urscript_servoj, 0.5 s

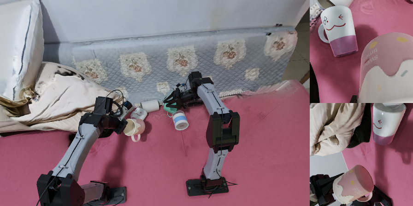R joints 2 110 96 -68 -61 23, 379 -94 245, 5 88 -48, -25 -45 -86, 29. L joints -13 77 65 -51 17 29, 299 127 219, 36 -39 -85, -73 -68 0, 6. Camera -103 -8 952, 57 -3 -82, -9 -100 -3
servoj([0.0299, 1.9125, 1.6676, -1.1789, -1.0622, 0.3934]) # right
rq_move(176) # right
servoj([-0.2328, 1.3408, 1.1352, -0.8853, 0.3017, 0.5091]) # left
rq_move(239) # left

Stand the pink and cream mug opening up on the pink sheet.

servoj([-0.0761, 1.9430, 1.5278, -0.9719, -1.0265, -0.0659]) # right
rq_move(177) # right
servoj([-0.2745, 1.5505, 1.3456, -1.1559, 0.0965, 0.2733]) # left
rq_move(255) # left
